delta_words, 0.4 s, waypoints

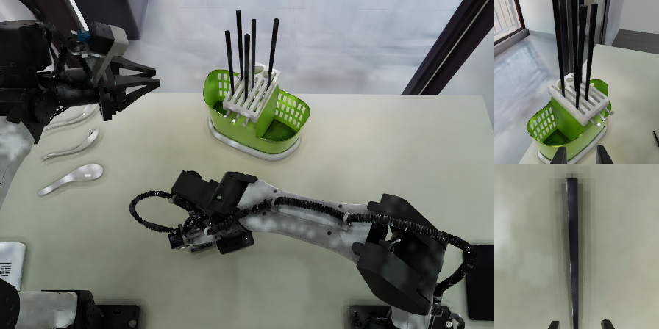R -31 778 197, -5 100 7, -31 -8 95, 28. L -157 524 391, 90 27 35, 37 -1 -93, 20. Camera 840, 1 91 41, 100 -1 0

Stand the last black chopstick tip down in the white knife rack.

R down 51 tipnear 3 tipright 6 open 1 L right 0 tipaway 0 open 1
